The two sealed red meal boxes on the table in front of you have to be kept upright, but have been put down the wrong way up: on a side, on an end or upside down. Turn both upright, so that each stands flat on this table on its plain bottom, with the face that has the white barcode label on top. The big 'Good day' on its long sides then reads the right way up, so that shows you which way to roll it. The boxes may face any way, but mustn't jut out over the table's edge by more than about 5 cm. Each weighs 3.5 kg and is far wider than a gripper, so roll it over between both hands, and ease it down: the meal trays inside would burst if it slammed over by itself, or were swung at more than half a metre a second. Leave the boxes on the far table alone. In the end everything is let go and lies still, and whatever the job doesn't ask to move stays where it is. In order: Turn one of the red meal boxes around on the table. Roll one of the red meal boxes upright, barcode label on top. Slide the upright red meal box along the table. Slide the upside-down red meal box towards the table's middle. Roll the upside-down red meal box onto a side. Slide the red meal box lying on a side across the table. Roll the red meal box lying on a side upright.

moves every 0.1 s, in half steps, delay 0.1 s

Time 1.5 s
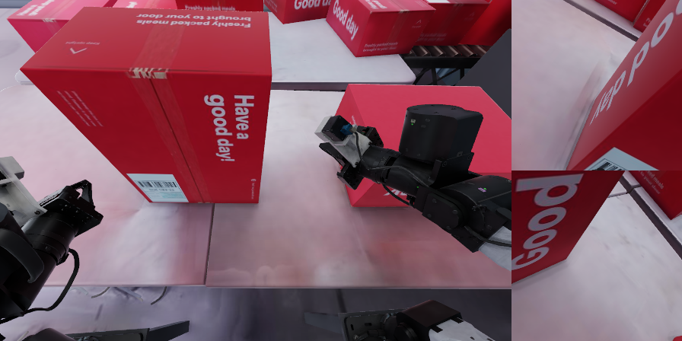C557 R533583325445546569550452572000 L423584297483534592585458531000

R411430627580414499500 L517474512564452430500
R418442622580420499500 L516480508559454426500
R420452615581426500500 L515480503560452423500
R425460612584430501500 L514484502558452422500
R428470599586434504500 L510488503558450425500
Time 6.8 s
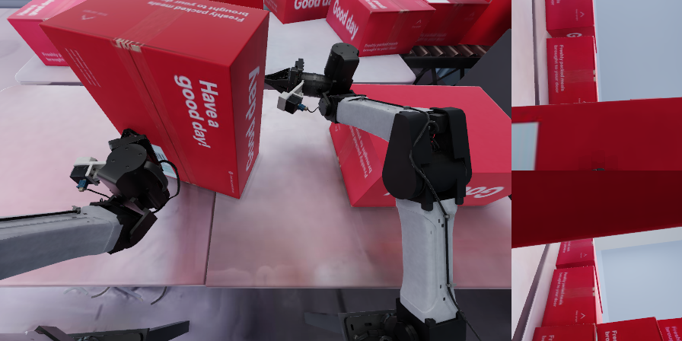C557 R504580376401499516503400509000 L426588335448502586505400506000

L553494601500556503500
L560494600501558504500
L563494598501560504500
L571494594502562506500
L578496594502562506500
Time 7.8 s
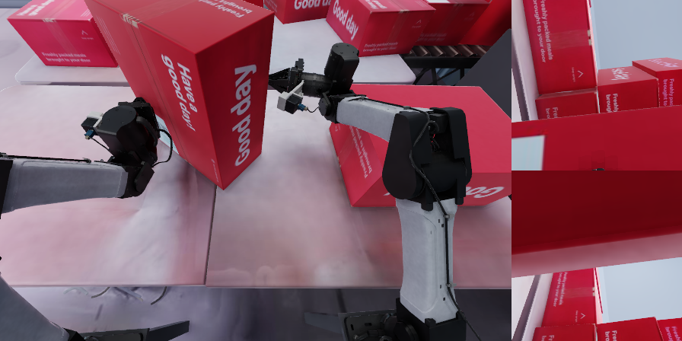C557 R504580376401499516503400509000 L424589363469501595512401504000

L570498524502540503500
L542500515501526502500
L514502512501514502500
L494502505501506502500
L475502497500498500500
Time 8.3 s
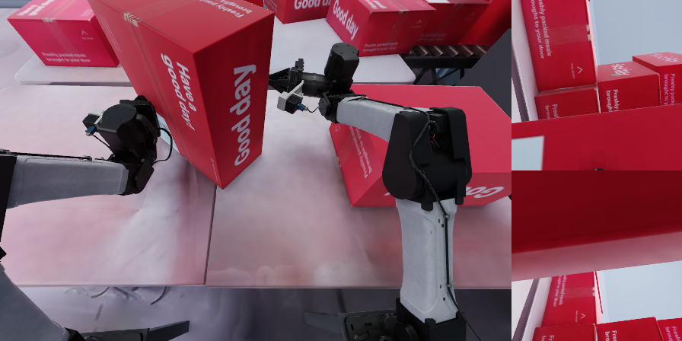C557 R504580376401499516503400509000 L424589364471501596513401504000

L480504498
L486504498
L490504497
L490504497
L490504497
L492504499
L493504498
L493504498
L493504498
L493504498
L493504498
L493504498
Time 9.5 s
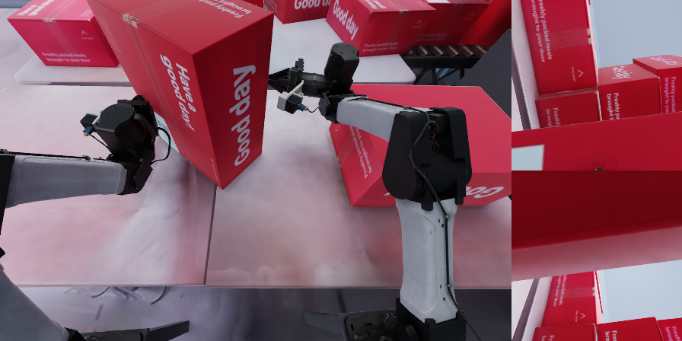C557 R504580376401499516503400509000 L423589365470501595513401505000

L495502496
hold
hold
L499498498
L498496497
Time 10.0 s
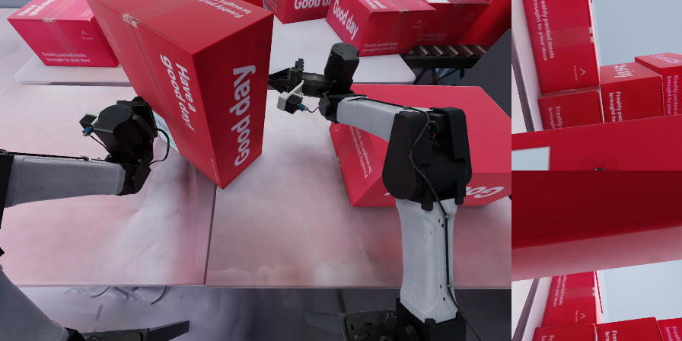C557 R504580376401499516503400509000 L422590364471501596513401505000

L496496498
L496496498
L497496500
L499496498
L499496498
L499496498
L499496498
L499496498
L499496498
L499496498
hold
R493500462511500504500 L504494499502502499500
R488500426522500508500 L512490499
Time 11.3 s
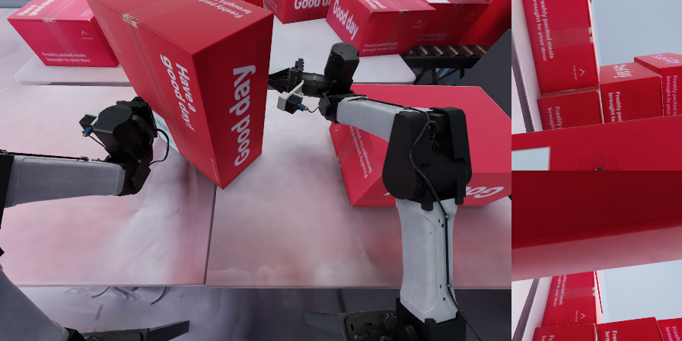C557 R504581375401499516503400509000 L422590364471501596513401505000

R483494422519500508500 L512490499
R478452439522500508500 L510490500
R481420462525500509500 L515490503502504499500
R486424465521498507500 L523488507503506500500
R479442453516488505500 L540488509503514500500
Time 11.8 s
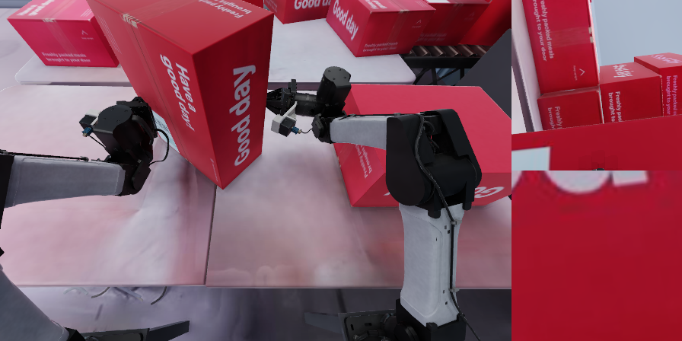C557 R499586364401496513505400506000 L422590364471501596513401505000

R467458435513476500500 L557488511503520500500
R451462404513460500500 L577488514503530500500
R436462372516444498500 L602486514503540500500
R436462355513444497500 L615486517503548500500
R435464338512442496500 L624486520503556500500
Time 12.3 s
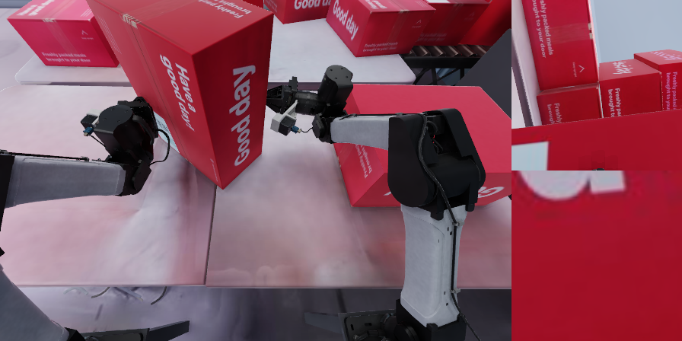C557 R499585364401495514505400504000 L423590364473501596513401505000

R438464325508450497500 L635486524501566502500
R441462323506458498500 L640488528500574500500
R442462325506466498500 L650488530498582501500
R444460336506472498500 L659490529500588500500
R448460348507478499500 L666490525501590502500
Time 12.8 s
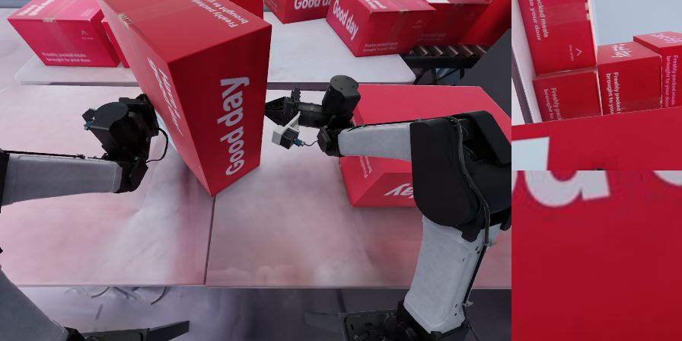C557 R500585351401498516504401511000 L425590367484502599513401504000

R450462357508484501500 L674492519501592502500
R451462366508488501500 L679492513501594502500
R451462368508490501500 L682494506500594500500
R451462371510490503500 L684494499500594500500
R450462374510492503500 L685496493500594500500
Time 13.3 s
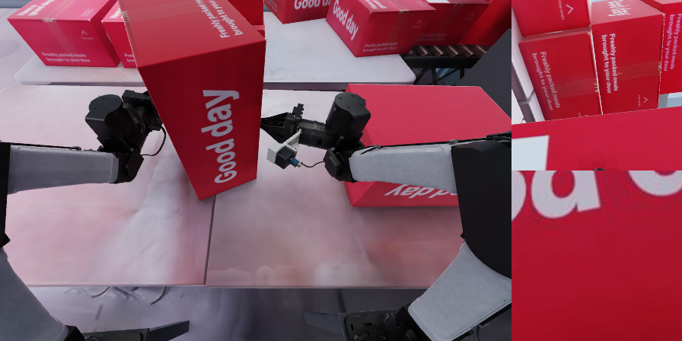C557 R500585339404501530503401516000 L431590373505501600513401501000

R450462377511492501500 L685496488501596502500
R451462378511494501500 L689496483501596502500
R451462384511494501500 L690498474500596503500
R451462388512496503500 L688498468500594503500
R452462393512496503500 L687500461500594503500
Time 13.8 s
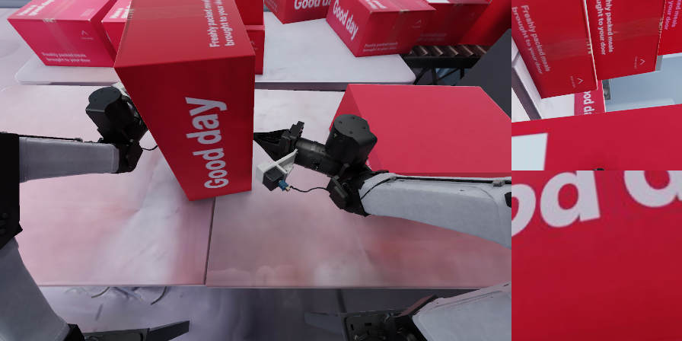C557 R498584328410505544503402518000 L439589377527501596513401497000

R452462396514498502500 L685500458501594502500
R455462406515494503500 L676500452501588502500
R458462416514492505500 L669502447500584503500
R463462433514486505500 L655502445500572503500
R467462442514482505500 L645502446500566503500
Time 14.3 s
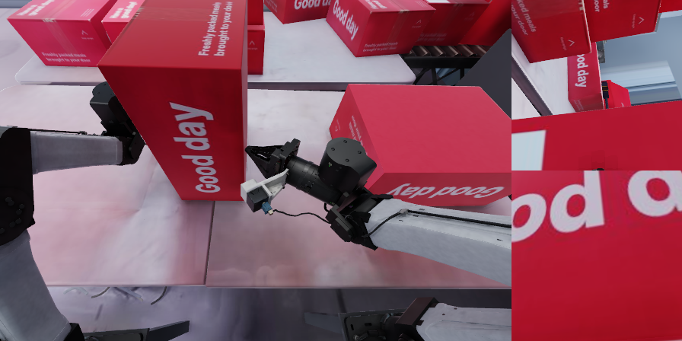C557 R495584319417507555503402517000 L447589379545500589511401494000

R470462445513478507500 L640502445500562503500
R471462446513476507500 L640502445500562503500
R471462446513476507500 L640502445500562503500
R471462446513476507500 L640502445500562503500
R471462446513476507500 L640500445501560502500
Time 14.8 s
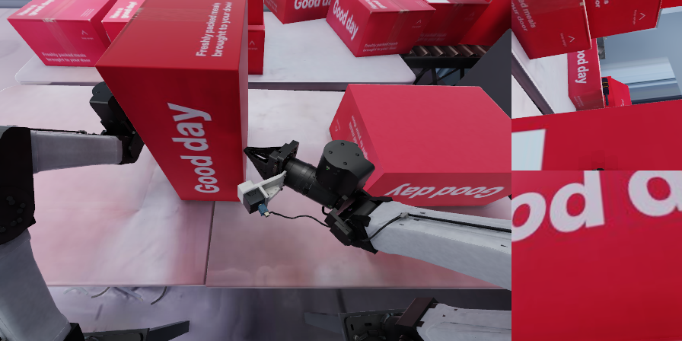C557 R495584319418508556503401517000 L447589379547500588511401494000

R471462446513476507500 L640500445501560502500
R470462442513478507500 L645500446501564502500
R469462438513480507500 L648500443501566502500
R464462427515488506500 L660500442501574502500
R458460416514492505500 L669500440502582503500
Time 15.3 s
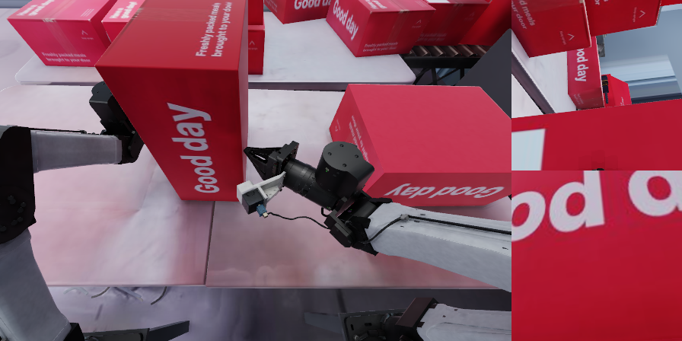C557 R495584318419508558503401517000 L447589379548500588511401494000

R453460410514494505500 L675502435502588503500
R450460410514494505500 L677504431502588503500
R453462417515494503500 L673504426502586503500
R456462423515496503500 L668504423501584504500
R458462426515498503500 L664504421501582504500
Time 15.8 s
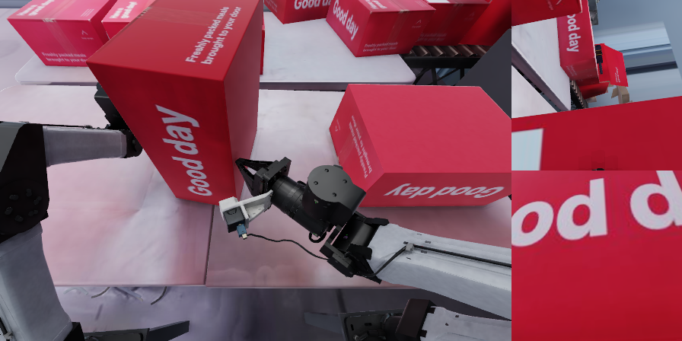C557 R490583310426509567501401514000 L454589379563498577510401490000

R458462429514498505500 L664504418501582504500
R457462432514498505500 L662506415502582503500
R458462436514498505500 L661506413502582503500
R459462443514498505500 L660506409502580503500
R464464457514502505500 L659506405501580504500
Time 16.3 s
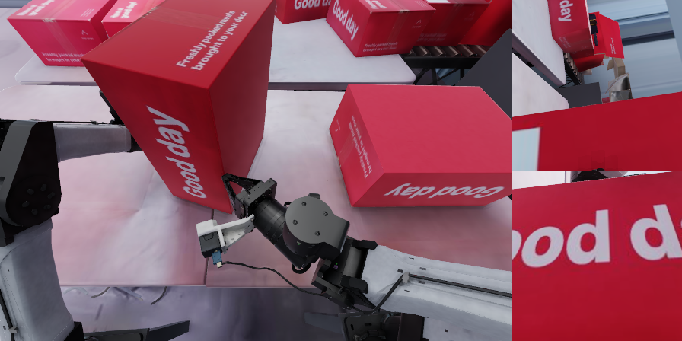C557 R483582299429508569499401510000 L460588379574497567508401487000

R485472487512516503500 L660506399501582504500
R494474495512522503500 L663506397502584506500
R492472493514522505500 L663506391502584506500
R492468493515520506500 L663508387502586506500
R498468501512518506500 L660508386502582506500
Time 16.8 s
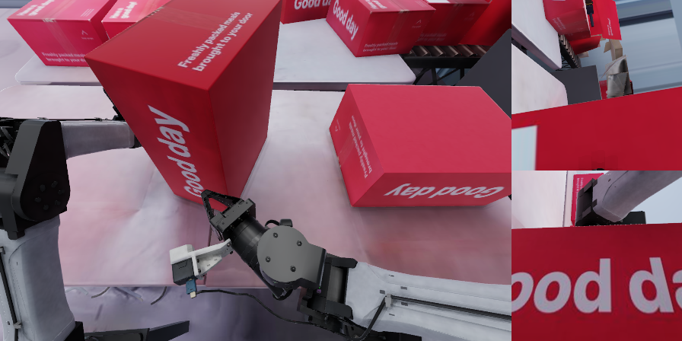C557 R476583292430507571496400506000 L463588379580497559507401485000

R504466505511516507500 L657508386501580504500
R515466513509516508500 L645508393501572504500
R522470518507518509500 L635508403501566504500
R542476531506528508500 L609508425500552503500
R562478543508538507500 L584508448500540503500
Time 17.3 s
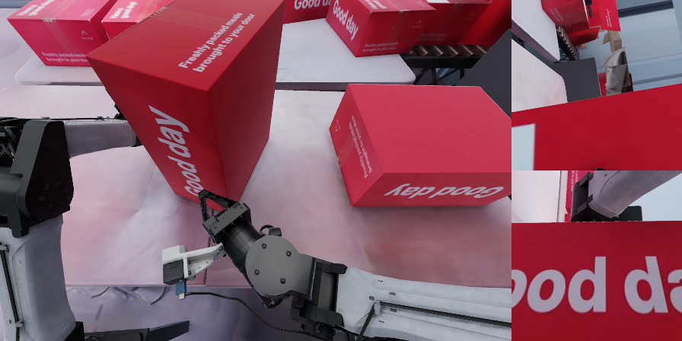C557 R476582292436506576496400504000 L465588379582497556507402484000

R579480543506542505500 L557508466500532503500
R591482536506542505500 L532508485500522503500
R595484515506532505500 L517508492500522503500
R592476497506522508500 L502506499500522503500
R566468494506514511500 L506506498500518503500
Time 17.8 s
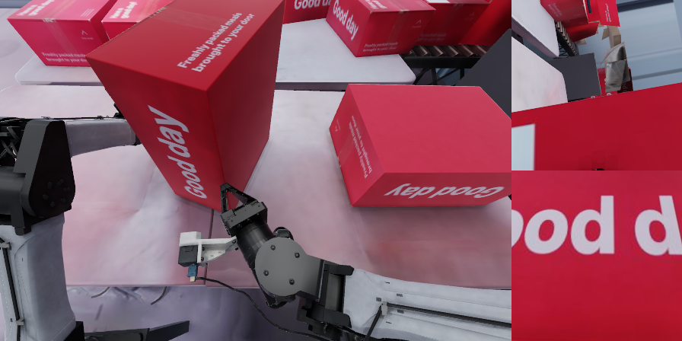C557 R486583296451506587494400504000 L464588379585497553507402483000

R543470500505510509500 L508506497498514501500
R526480505505508506500 L512506496498510501500
R522486503504506505500 L512506496498508501500
R521486504504506505500 L512506499498508501500
R520488502504504505500 L512506499498506501500
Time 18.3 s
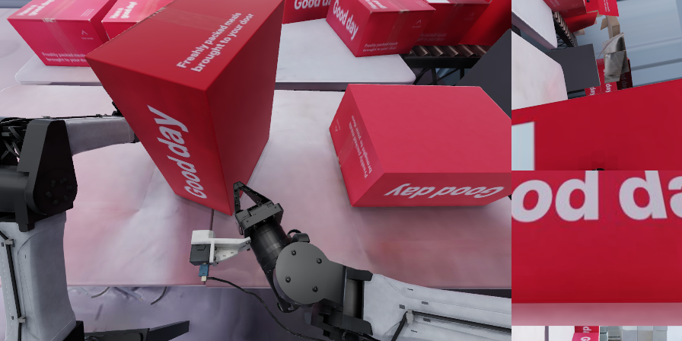C557 R491581296453504588497400503000 L464588379587497549506402483000

R520486502504504505500 L512506499498506501500
R520486502504504505500 L512506499498506501500
R520486502504504505500 L512506499498506501500
R520486502504504505500 L512506499498506501500
R520486502504504505500 L512506499498506501500
R516484501504504505500 L510506500
R511484501504504505500 L509506498
R507490502 L509506498
R506494501 L509506498
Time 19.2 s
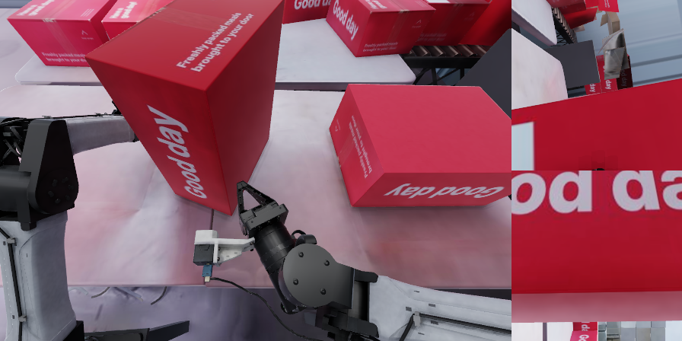C557 R493580296454502589498400502000 L464588379588497548506402482000

R503496500 L509506498
R503496500 L509506498
R504496502 L509506498
R504496502 L509506498
R503496500 L507506499
R503496500 L507504499
R503496500 L506504498
R504496502 L508504497
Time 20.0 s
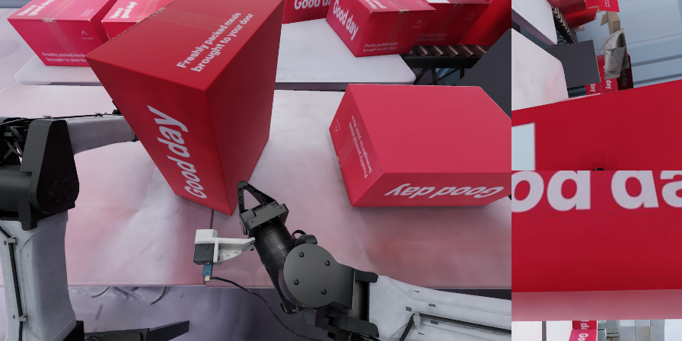C557 R493580296455502589498400501000 L464588379588497548506402482000

R503496500 L508504497
R503496500 L508504497
R504500499499494496500 L490498487500496500500
R507502499500486490500 L474492477500490500500
R510506500496470485500 L441484450500474497500
R509514498492456483500 L412460426503460498500
R501522494485446484500 L383416414514440495500
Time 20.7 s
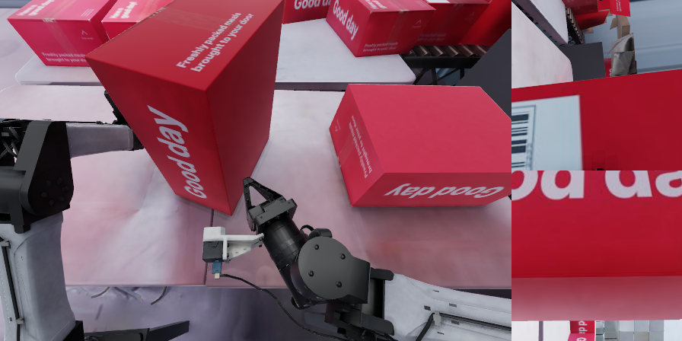C557 R496578297451503587497400501000 L461597373586503552508401492000

R489530489482442486500 L367382416525426493500
R482536486475440491500 L353376419529410488500
R480540488469440496500 L351390416525402483500
R483534488464440503500 L360408404520400474500
R483522488462442509500 L365414392520398470500
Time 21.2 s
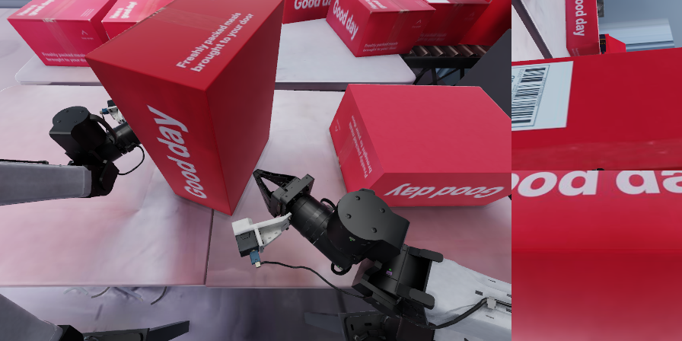C557 R500580302431512571492401509000 L444590351559502581508400497000

R481506489463442514500 L380420378522402463500
R480494490462440517500 L397426364525408460500
R478494494462438517500 L428442356522420460500
R478498494459438516500 L447458354518428458500
R478496497461434518500 L486472371511444469500
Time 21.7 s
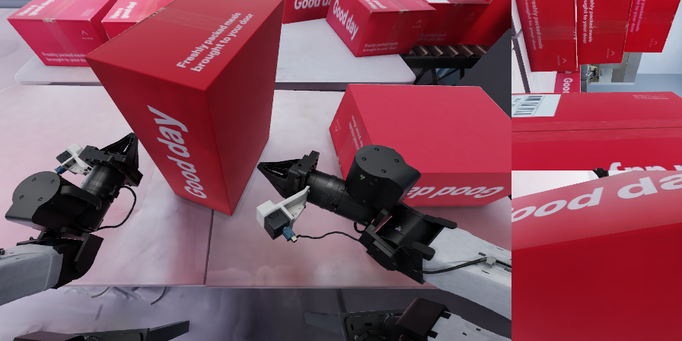C557 R501580306414517547495403526000 L434584325516494598494400494000

R478492502463430518500 L514490391500454480500
R479492506468432517500 L529500430484458502500
R481492508473434518500 L531506458473458521500
R483494498478444514500 L505504484476458528500
R488496494484456512500 L488496494481460528500
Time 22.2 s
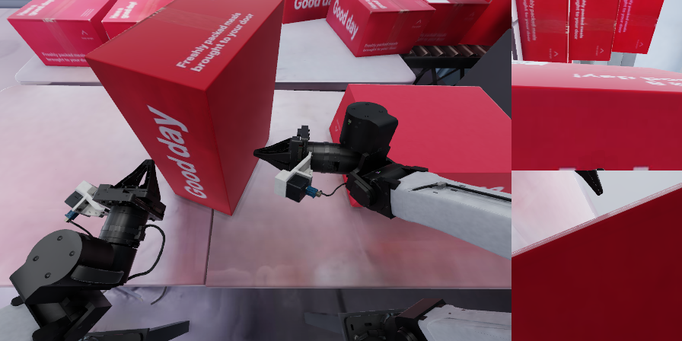C557 R499580314402513514494409540000 L451580307507494600492400495000

R493496485488470507500 L465506497488464520500
R496496485491480505500 L460506498491472512500
R497498490491486502500 L460504498496478505500
R499502496491490502500 L466496499501484502500
R499502498491492502500 L470490498502486499500
